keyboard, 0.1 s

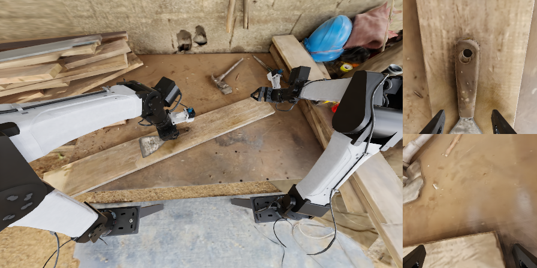R 323 530 483, -41 71 57, 91 35 22, 95. L -109 493 244, 13 99 9, 40 3 -91, 53. Camera 563, 2 90 43, 100 -3 0

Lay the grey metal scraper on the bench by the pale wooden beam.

L> w1
